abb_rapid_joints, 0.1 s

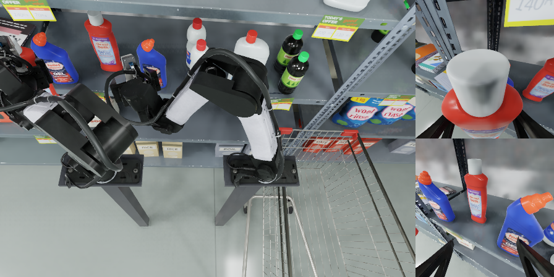R joints 69 116 48 48 44 13, 274 170 -216, 88 40 -24, 41 -91 1, 90. L joints 55 60 19 19 30 13, 250 440 -156, 87 37 -33, 38 -92 -2, 75. Camera -253 10 476, 42 -9 -90, -2 -100 9
T_ROB_R: MoveAbsJ [69.3,115.7,48.3,47.7,43.8,13.1], vmax, fine, tool0;
T_ROB_R: g_MoveTo 90.4;
T_ROB_L: MoveAbsJ [55.0,60.1,18.7,18.6,30.3,13.3], vmax, fine, tool0;
T_ROB_L: g_MoveTo 74.9;

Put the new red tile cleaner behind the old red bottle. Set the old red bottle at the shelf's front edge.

T_ROB_R: MoveAbsJ [65.4,101.9,30.1,55.1,35.0,8.8], vmax, fine, tool0;
T_ROB_R: g_MoveTo 91.8;
T_ROB_L: MoveAbsJ [39.4,56.1,12.4,20.1,24.1,9.1], vmax, fine, tool0;
T_ROB_L: g_MoveTo 34.8;
